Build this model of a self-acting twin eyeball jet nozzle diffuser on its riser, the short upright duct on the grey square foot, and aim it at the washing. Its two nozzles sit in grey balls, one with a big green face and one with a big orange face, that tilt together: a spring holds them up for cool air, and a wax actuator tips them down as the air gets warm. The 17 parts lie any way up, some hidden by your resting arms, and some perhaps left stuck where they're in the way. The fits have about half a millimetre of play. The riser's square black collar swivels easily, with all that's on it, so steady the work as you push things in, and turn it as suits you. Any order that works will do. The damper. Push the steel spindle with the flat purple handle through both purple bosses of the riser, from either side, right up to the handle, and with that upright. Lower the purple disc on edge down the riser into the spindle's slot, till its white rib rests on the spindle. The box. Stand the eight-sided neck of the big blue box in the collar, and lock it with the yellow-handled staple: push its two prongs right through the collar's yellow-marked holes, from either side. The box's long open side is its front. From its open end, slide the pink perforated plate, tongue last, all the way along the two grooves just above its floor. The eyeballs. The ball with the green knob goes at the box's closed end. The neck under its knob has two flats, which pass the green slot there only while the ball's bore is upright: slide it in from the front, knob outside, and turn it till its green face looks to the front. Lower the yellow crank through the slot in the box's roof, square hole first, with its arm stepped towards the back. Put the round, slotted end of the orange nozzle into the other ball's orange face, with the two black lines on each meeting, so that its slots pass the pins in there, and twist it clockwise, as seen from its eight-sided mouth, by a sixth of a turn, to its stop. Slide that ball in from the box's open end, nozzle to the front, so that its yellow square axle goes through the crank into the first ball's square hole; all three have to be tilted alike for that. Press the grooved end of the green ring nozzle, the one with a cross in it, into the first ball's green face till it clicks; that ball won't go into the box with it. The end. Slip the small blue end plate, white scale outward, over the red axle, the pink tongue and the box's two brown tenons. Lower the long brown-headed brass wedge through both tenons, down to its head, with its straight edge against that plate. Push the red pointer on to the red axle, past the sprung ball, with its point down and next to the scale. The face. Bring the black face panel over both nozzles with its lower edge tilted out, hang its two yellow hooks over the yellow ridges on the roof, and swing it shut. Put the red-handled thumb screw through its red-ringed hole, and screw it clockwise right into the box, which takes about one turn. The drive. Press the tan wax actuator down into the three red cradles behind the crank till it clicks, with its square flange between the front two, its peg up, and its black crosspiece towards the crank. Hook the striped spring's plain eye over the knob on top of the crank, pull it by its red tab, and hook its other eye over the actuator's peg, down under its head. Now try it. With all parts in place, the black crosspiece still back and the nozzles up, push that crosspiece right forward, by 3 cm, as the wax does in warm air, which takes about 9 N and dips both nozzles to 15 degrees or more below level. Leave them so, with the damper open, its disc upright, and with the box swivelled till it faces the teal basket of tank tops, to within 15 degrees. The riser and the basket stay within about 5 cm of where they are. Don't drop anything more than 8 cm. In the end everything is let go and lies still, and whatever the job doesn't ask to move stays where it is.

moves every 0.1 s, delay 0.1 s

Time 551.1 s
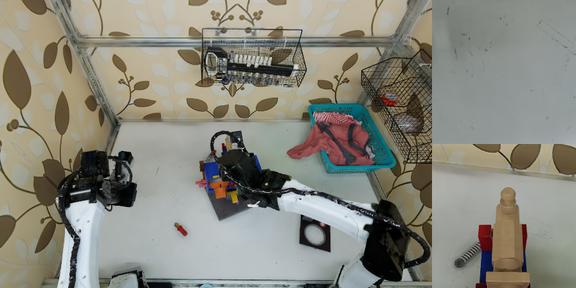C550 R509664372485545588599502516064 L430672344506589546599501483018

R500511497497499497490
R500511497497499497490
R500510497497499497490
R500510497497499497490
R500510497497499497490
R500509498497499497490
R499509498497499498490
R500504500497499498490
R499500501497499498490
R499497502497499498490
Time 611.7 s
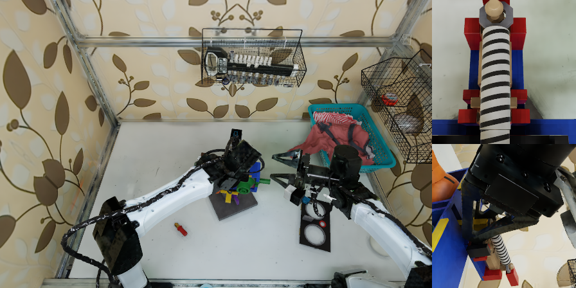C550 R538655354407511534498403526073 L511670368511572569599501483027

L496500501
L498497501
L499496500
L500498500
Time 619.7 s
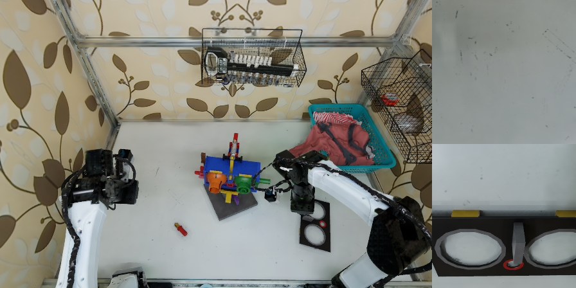C550 R569699339528596499525494597030 L430671345503588547599503490027

R511504501502503491500 L503503496499506499500
R510502497499502493500 L504502497499505498500
R508501495498501494500 L504502497499503498500
R508501493497500495500 L503501498499502498500
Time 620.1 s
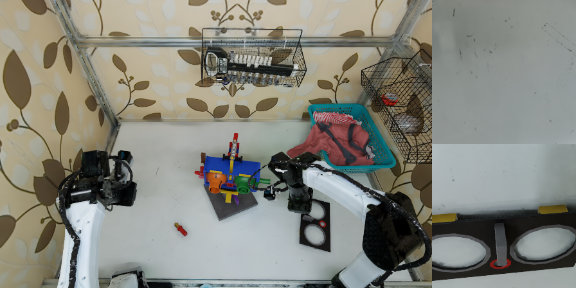C550 R570700341534594502528488595030 L430672345504588547599503485027

R507502493497500495500 L503501498
R507502493496499496500 L503501498
R506501493496500497500 L502501498
R504500495497500498500
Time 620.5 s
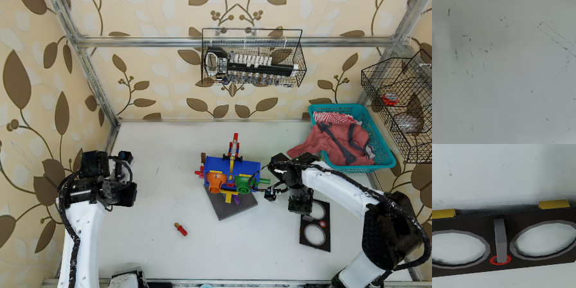C550 R571700341536593501528488595030 L431672344506589546599501484027

R502500497
R501500498
hold
hold
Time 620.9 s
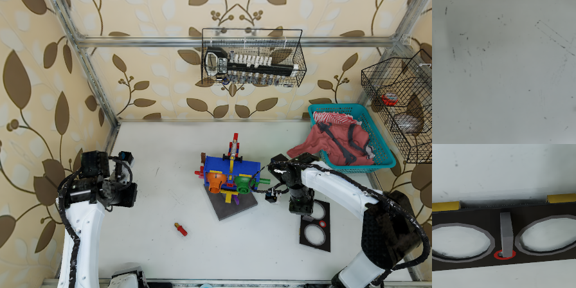C550 R572700340538593499528489595030 L431672344507589546599501483027

hold
R507517501496500498500
R514534502491500496500
R517542502490500496500
R515540506493499497500
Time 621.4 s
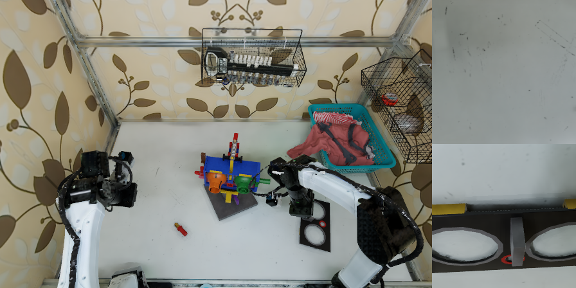C550 R574706338541591492528495596030 L431672344507589546599501483027

R509527507
R506520509502497502500
R503513508503497502500
R502510508503497502500
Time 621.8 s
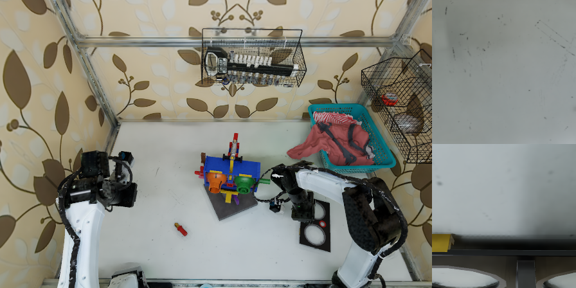C550 R579716337544589487528500596030 L431672344507589546599501483027

R501506507503498502500
R501504506
R500501506
R500500506
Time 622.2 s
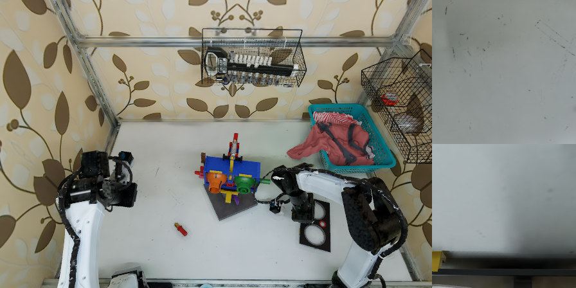C550 R579717338543589488528499596030 L431672344507589546599501483027

R500500505
R500500504
R499499503
R499499502
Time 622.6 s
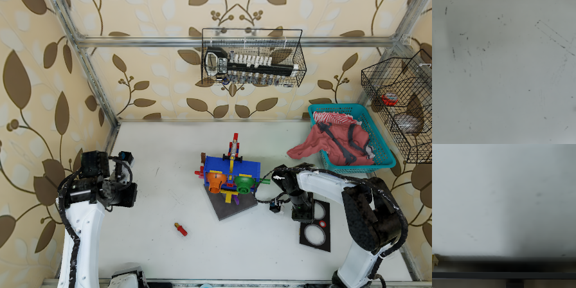C550 R579718339542590489527499596030 L431672344507589546599501483027

hold
hold
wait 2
R500499501500500500470
R500499501500500500470
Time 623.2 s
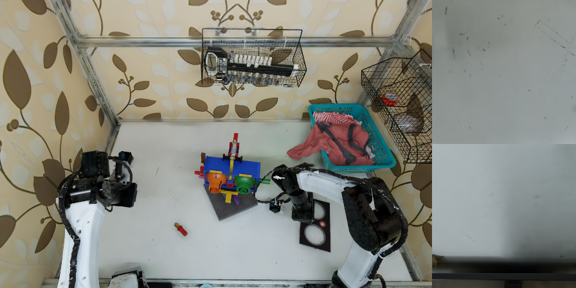C550 R579718339542590490527499596021 L431672344507589546599501483027

R500499501500500500488
R500499501500500500493
R500499501500500500493
R500499501500500500493
hold
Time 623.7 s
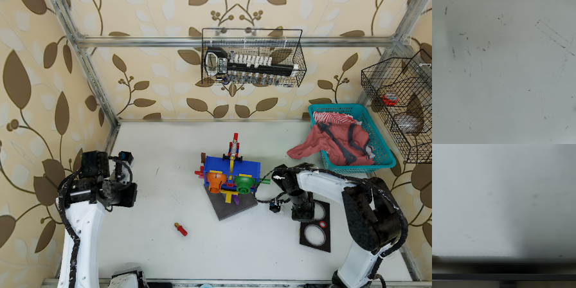C550 R579718339542590490527498596008 L431672344507589546599501483027

hold
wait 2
R500492499
R501484500
R499470496503502499493
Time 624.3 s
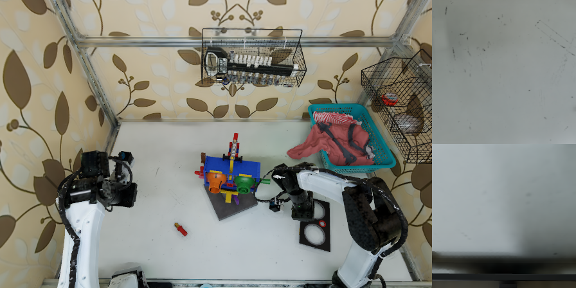C550 R579717340542590490527498596008 L431672344507589546599501483027

R498458492506503499493
R491450479517510498493
R484448470526516498493
R479451462532522500493
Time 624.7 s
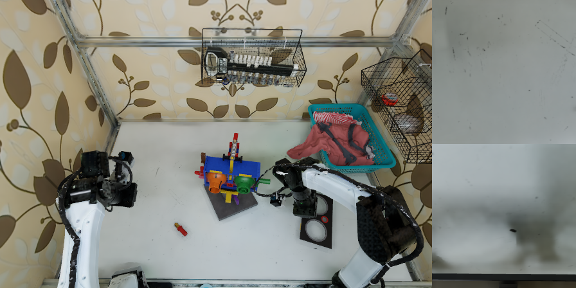C550 R576705339541591499530488595008 L431672344507589546599501483027

R482456458533527503492
R485460459533531508493
R486460462533532512492
R486461465532533518493
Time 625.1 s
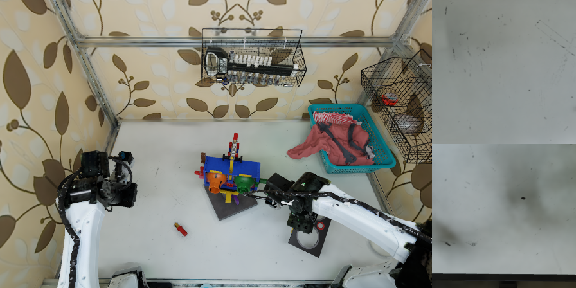C550 R567689327537590523546461580008 L431672344507589546599501483027

R484459468531533522493
R472462481531534526492
R461466491530535528492
R447479510528535527492
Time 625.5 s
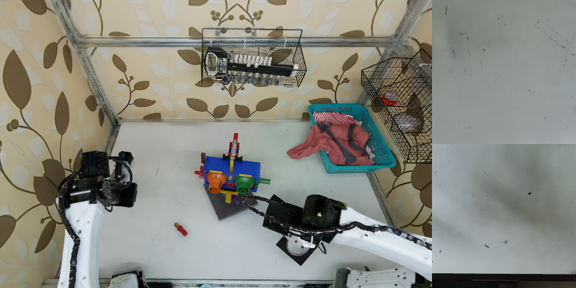C550 R558677316525588541571455554008 L431672344507589546599501484027

R437489523526533524492
R429496532526531524492
R423496535527528526492
R420493536527526529492
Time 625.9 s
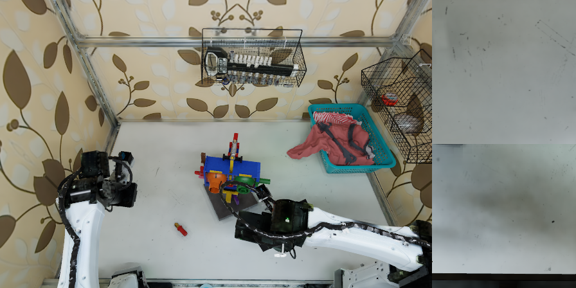C550 R539675320523582552589460522008 L431672344507589546599501484027

R419491536527525531493
R423491537526523530493
R428492537525521529492
R451493537520516522492
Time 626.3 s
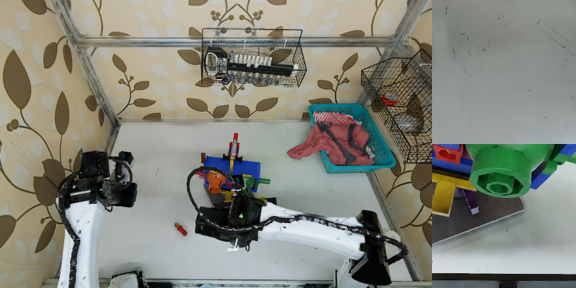C550 R515674330518575564598481495008 L431672344507589546599501484027

R473493536515511516492
R490492530510507510493
R494491526509505508493
R493493516507502506492
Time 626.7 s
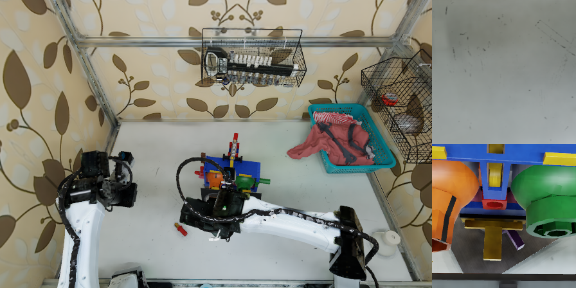C550 R508675339516571569598495483008 L431672344507589546599501484027

R492494510507501504493
R492495506506500503493
R493495505506500503492
R494495505505500503492
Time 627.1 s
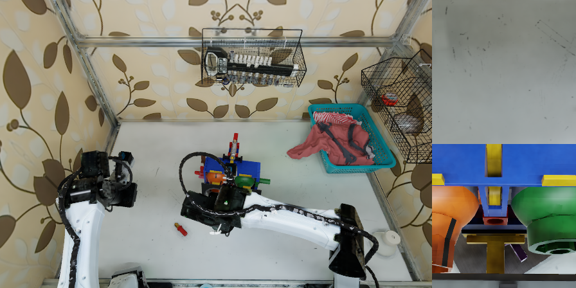C550 R507674341515570570598497482008 L431672344507589546599501484027

R494495505505500502492
R496496504504500502493
R497497502503500501492
R498499501
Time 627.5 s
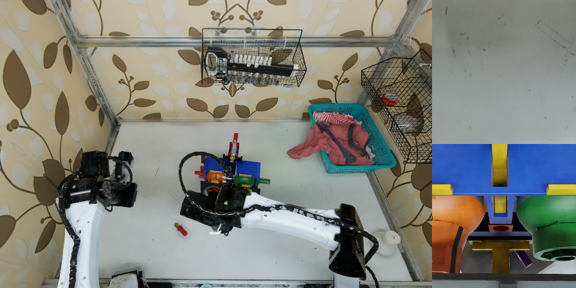C550 R507673342514568572598499482008 L431672344507589546599501484027

hold
hold
R500501499
R500502499
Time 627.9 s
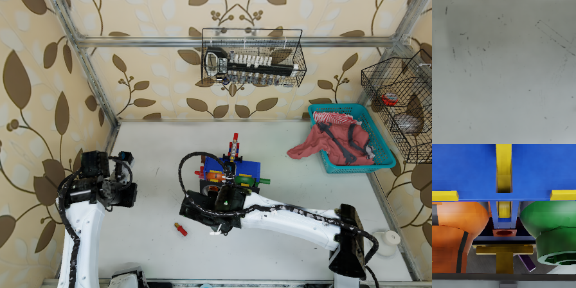C550 R506673343514567573598500482008 L431672344507589546599501484027

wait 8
R501501505
R502501511
R503500516
R502500519498500500492
R502500519
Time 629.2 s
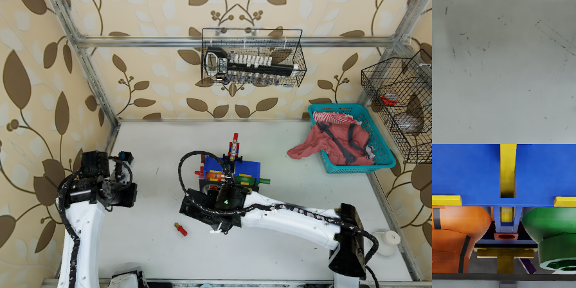C550 R506673344514567573599498483008 L431672344507589546599501484027

R500500517
R497499512498499503492
R495497509498499504492
R495497506498499504492
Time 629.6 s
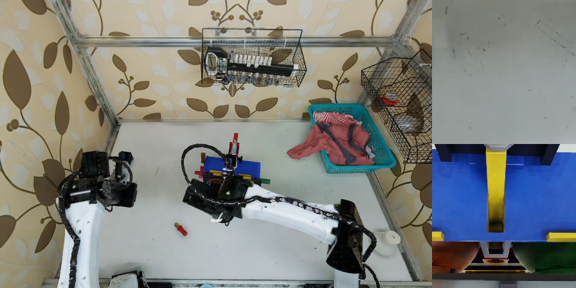C550 R508673349516567573598495482008 L431672344507589546599501484027

R495497504498499504492
R495497503498499505492
R495497503498500505492
R495497503499500505492
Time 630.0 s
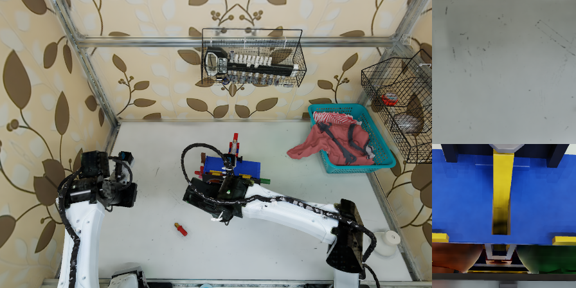C550 R508673349515567573599495484008 L431672344507589546599501484027

R496496503499500504492
R497496502499500504492
R497497502499500503492
R498498500
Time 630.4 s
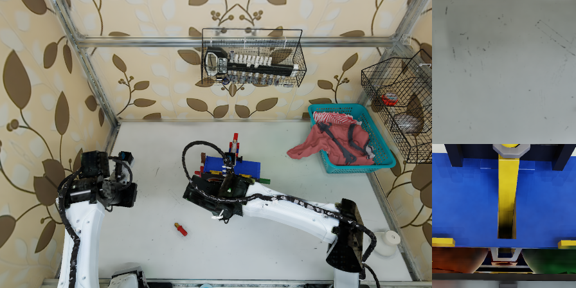C550 R507673350514568572599498484008 L431672344507589546599501484027

hold
hold
hold
hold
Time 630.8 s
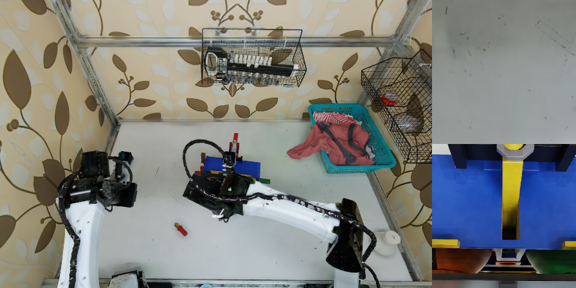C550 R507673350513569571599499484008 L431672344507589546599501484027

R501500503
R502500505
R502499507
R502499508501501500492
R502500508
R502499510
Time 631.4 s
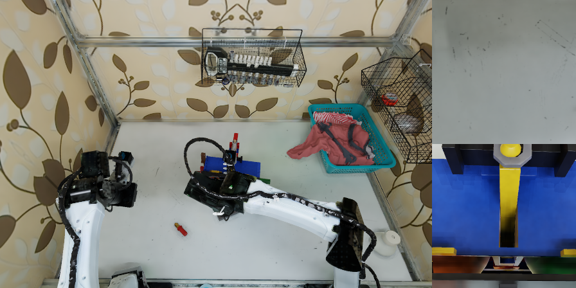C550 R507673351513569571599499484008 L431672344507589546599501484027

R502499512
R502499511
R500500507
R499500504
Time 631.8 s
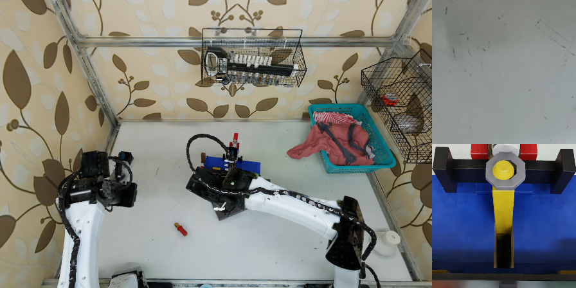C550 R508673354513569571598499483008 L431672344507589546599501484027

R499500503
R499500503
R499501503
R499501503
R500501502
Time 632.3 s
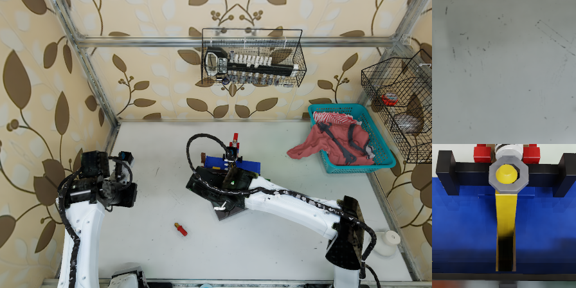C550 R508672354513569571599499483008 L431672344507589546599501484027

R500500502
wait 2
R500502500
R500504499503500499492
R499506498504500499492
R499508498506500499492
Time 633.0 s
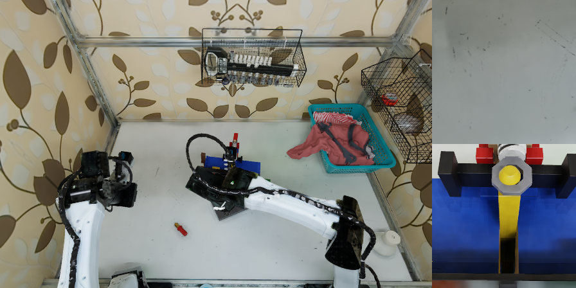C550 R508673355513568572599499483008 L431672344507589546599501484027

R501508499507501499492
R503506500508501499492
R504503500510501499492
R503504499511501499492
